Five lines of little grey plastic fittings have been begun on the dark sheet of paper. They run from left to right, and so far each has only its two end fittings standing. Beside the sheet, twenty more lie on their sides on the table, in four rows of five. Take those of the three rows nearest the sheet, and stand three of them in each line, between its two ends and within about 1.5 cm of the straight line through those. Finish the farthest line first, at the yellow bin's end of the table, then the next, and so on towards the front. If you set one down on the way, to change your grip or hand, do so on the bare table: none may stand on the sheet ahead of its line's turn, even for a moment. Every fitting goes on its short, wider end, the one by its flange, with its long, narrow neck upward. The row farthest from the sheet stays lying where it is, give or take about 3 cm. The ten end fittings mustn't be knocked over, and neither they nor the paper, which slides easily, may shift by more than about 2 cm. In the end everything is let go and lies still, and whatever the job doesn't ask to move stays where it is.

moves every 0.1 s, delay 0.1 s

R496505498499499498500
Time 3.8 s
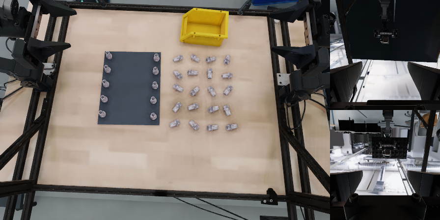C574 R560600322400503507493501400080 L450602325600505496504499600080

R484518493498497493500
R470537486496495486500
R461557476494493480500
R460574467495492475500
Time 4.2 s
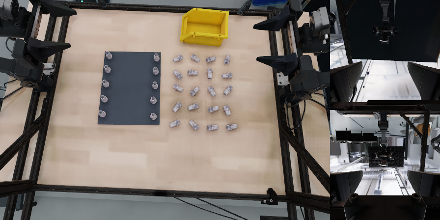C574 R552610319401516501498498400080 L450602325600505496504499600080

R467588458497491472500
R479597454500492470500
R494600454503492470500
R509595459506493473500
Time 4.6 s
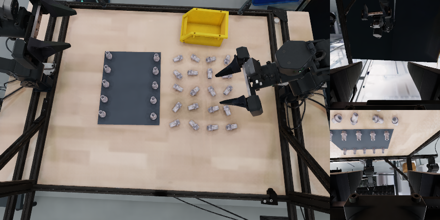C574 R540647303417554490507493401080 L450602325600505496504499600080

R519586467507494476500
R524572476508495480500
R522553486507496486500
R515531493505497492500
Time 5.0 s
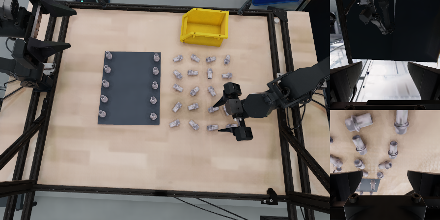C574 R547676291437577489513497401080 L450602325600505496504499600080

R506513498502499497500
R502503499
hold
hold
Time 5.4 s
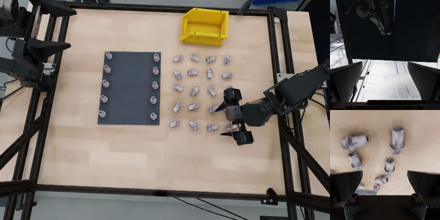C574 R550683290442581491516500401080 L450602325600505496504499600080

hold
hold
R500501499500500500460
R500503498500500500460
R500503499500501499468
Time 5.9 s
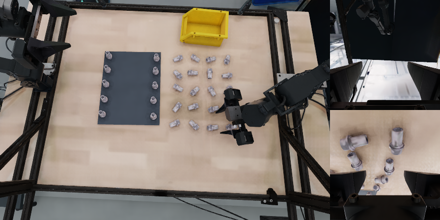C574 R550684289442581491516500401058 L450602325600505496504499600080

R500503499500500499487
R499503498
R499503499
R500503499
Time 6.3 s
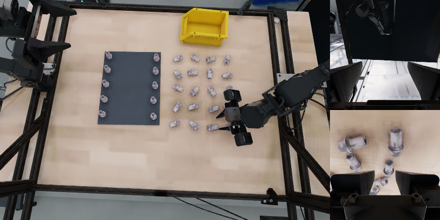C574 R550685289443581492515500401036 L450602325600505496504499600080

R500504498
R500503499
R499503498
R499503498
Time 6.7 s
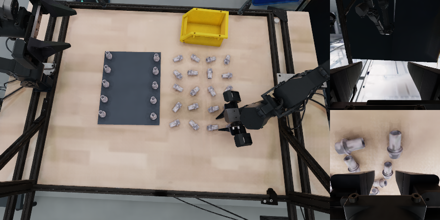C574 R550686289443581491516500401036 L450602325600505496504499600080

R500503499
R500503499
R500504499
R500502499
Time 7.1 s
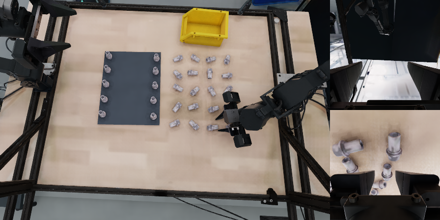C574 R550687288443582491515500401036 L450602325600505496504499600080

R499503498
R499504498
R500503499
R500503499
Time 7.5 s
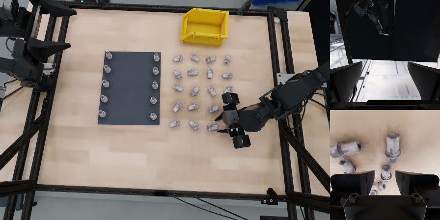C574 R550688288443581491515500401036 L450602325600505496504499600080

R500504498
R500503499
R499503499
R500504499
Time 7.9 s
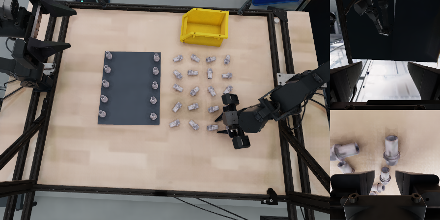C574 R550689287443582491515500401036 L450602325600505496504499600080

R500503499
R500503499
R499503499
R500503499
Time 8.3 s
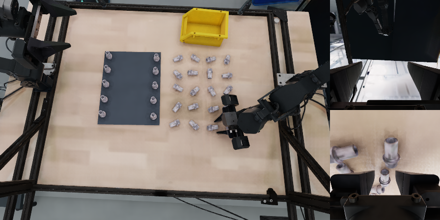C574 R550691287443582491516500401036 L450602325600505496504499600080

R500503499
R500504499
R500503499
R500503499
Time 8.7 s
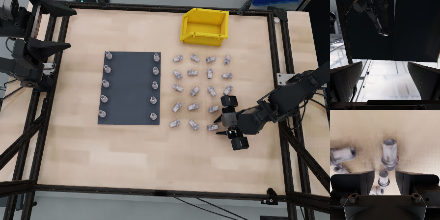C574 R549691286442581491515500401036 L450602325600505496504499600080

R500500500
R500500500
hold
hold
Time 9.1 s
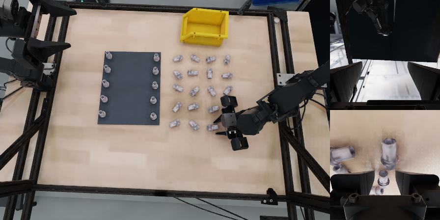C574 R549691286442581491515500401036 L450602325600505496504499600080

hold
R498499501500500501500
R496496502
R497497502500500501472
R499497500499500500472
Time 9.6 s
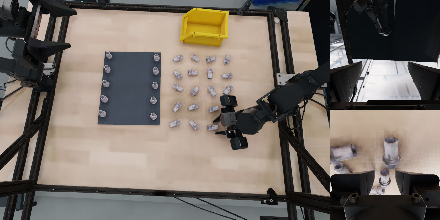C574 R549691287442581492515501401030 L450602325600505496504499600080

R500493500499500500483
R500488500500500500493
R500470500502508501493
R501456501503516501494
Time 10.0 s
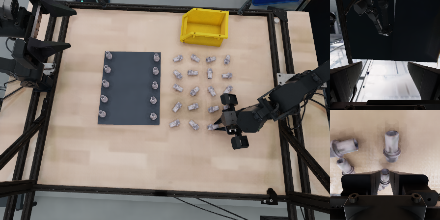C574 R548687287442581492514501401015 L450602325600505496504499600080

R500448502504521502490
R501449503504521502490
R501447502504521502490
R501448503504521501490
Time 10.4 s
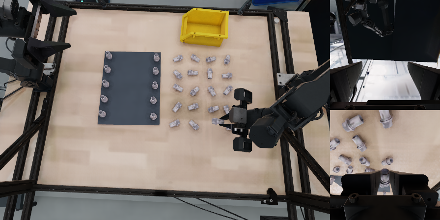C574 R548667287440579514487507401015 L450602325600505496504499600080

R501449503505520501490
R501449502505520502490
R501470501503512501490
R500490500501504501490
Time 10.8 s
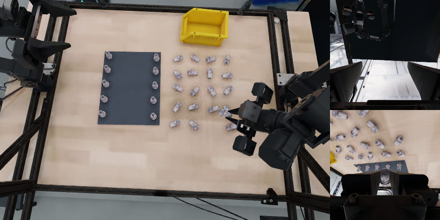C574 R548648288445576535461513409015 L450602325600505496504499600080

hold
hold
hold
hold
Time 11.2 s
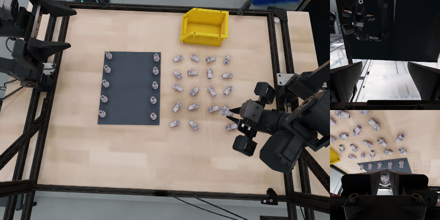C574 R548647288445576536460514410015 L450602325600505496504499600080

R498500500498502500490
R494502498494505500490
R486506495489510500490
R478509492484515501490
R470511491479520501490
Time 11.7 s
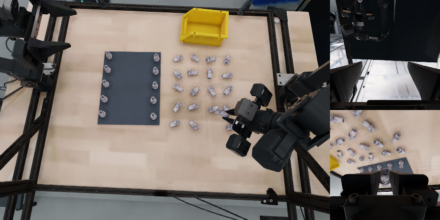C574 R544648287448579533451505413015 L450602325600505496504499600080

R461513492476524502490
R453515494472528502490
R445516497469531503490
R438517502467533504490
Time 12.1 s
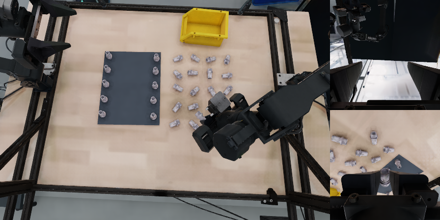C574 R528654285455587522424476440015 L450602325600505496504499600080

R431516510465534505490
R427515520464535505490
R425515528464535505490
R426514538464534506490
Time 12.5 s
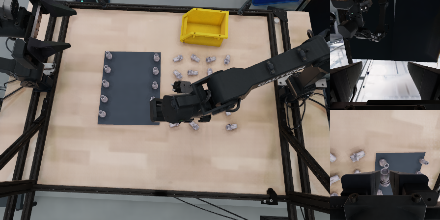C574 R500662291454589502411454499015 L450602325600505496504499600080

R429514549464532507490
R434512556465530507490
R442511563467528507490
R451510567468525507490
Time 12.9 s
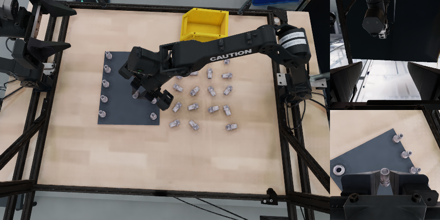C574 R474669313442580486430460560015 L450602325600505496504499600080

R461510568471521507490
R470509567474518506490
R478507563478516506490
R485506555481513505490
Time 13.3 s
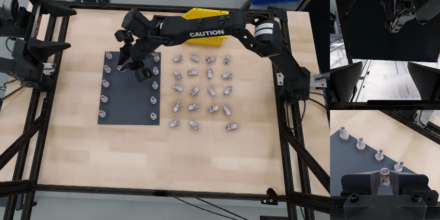C574 R460674341428566478458483589015 L450602325600505496504499600080

R491506545484509504490
R495504533489506503490
R498502518494503502490
R499501506
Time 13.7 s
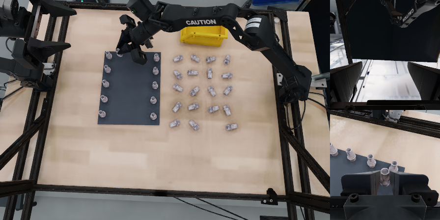C574 R457676357422558476471499596015 L450602325600505496504499600080

hold
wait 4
R500501500
R499503499
R500503499
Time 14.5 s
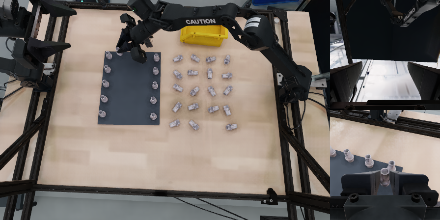C574 R457676358421557476471500596015 L450602325600505496504499600080

R500504500
R500505500
R499502500
R500503500
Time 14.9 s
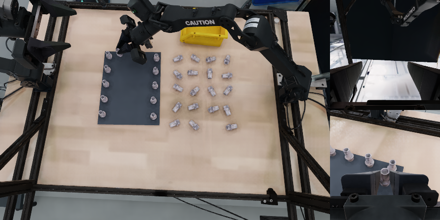C574 R457678358421557476471500596015 L450602325600505496504499600080

R500504500
R500504500
R500504500
R500504500
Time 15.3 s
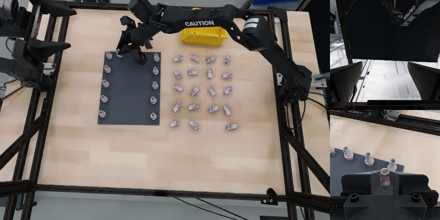C574 R457679358421557476471500596015 L450602325600505496504499600080

R500503500
R500504501
R500504500
R500504501
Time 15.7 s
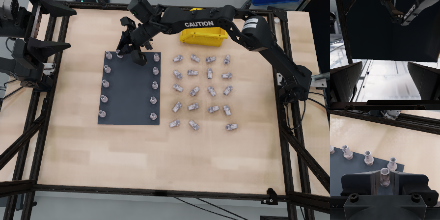C574 R457680358421557476471500596015 L450602325600505496504499600080

R500503500
R500504501
R500504501
R500504500
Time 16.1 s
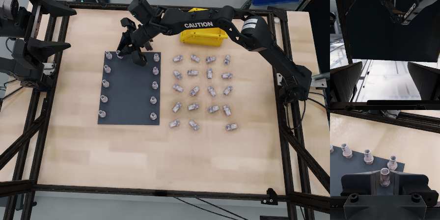C574 R457681358421557476471500596015 L450602325600505496504499600080

R500505499
R500504499
R500504500
R500504501
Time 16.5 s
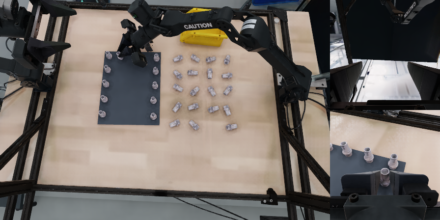C574 R457683357421557476471500596015 L450602325600505496504499600080

R500503501
R500504501
R500505501
R501503501
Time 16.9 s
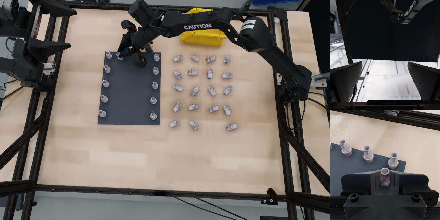C574 R457684357421557476471500596015 L450602325600505496504499600080

R501504501
R500505501
R500504500
R500505501
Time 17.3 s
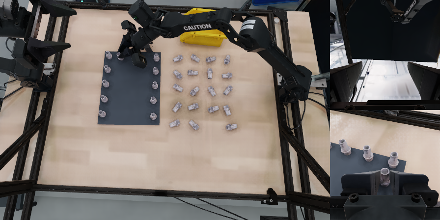C574 R457684358421556476470500596015 L450602325600505496504499600080

R500500500
R500500500
R500502500
R501502500
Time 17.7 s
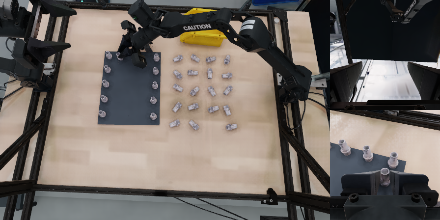C574 R456684358421556476471500596015 L450602325600505496504499600080

hold
R501502500500500500521
R500501500500500500521
R501496501500500499517
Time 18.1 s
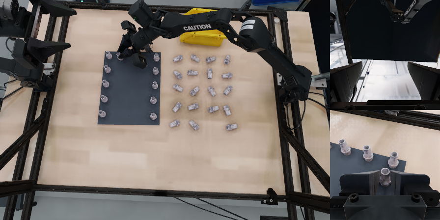C574 R457685357421556476471500596025 L450602325600505496504499600080

R500488500
R506467498500506506500
R511448496501511511500
R508463497500508508500
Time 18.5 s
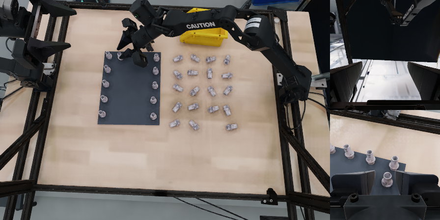C574 R458677357418554479475499597034 L450602325600505496504499600080

R502485499500503503500
hold
hold
hold
